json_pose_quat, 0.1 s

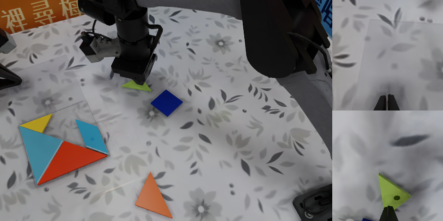R 369 -28 28, -1 -1 -100, 81 -58 0, 0. L 464 226 18, 12 -72 -68, -98 -18 3, 4. Camera -77 72 608, 51 -19 -84, -33 -94 1
{"right": {"position": [0.369, -0.028, 0.028], "rotation": [0.004, 0.889, 0.457, -0.006], "gripper": 0.000}, "left": {"position": [0.464, 0.226, 0.018], "rotation": [0.265, 0.707, -0.583, 0.300], "gripper": 0.004}}

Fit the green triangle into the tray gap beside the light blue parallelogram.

{"right": {"position": [0.377, -0.027, 0.047], "rotation": [-0.012, 0.868, 0.495, 0.023]}, "left": {"rotation": [0.264, 0.707, -0.583, 0.300], "gripper": 0.005}}
